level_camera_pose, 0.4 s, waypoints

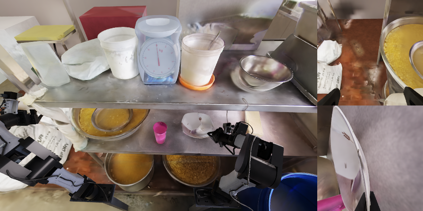R 299 750 431, -47 61 64, 50 78 -38, 4. L -621 486 413, 2 53 85, 100 1 -3, 92. Camera 810, -2 74 67, 100 3 0
R575688358453561564550578462004 L345621353502553585600501497092

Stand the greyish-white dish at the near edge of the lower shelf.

R569693354444558559545581463000
